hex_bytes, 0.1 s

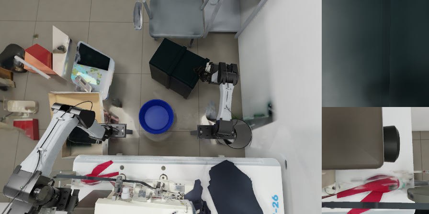R -360 672 -249, -3 88 -48, -100 -2 4, 92. L 286 1278 489, -50 70 52, 60 70 -37, 75. Camera 1705, 0 99 16, 100 0 0

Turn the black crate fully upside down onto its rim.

8008008008008008000007F58068017FB7FA806325
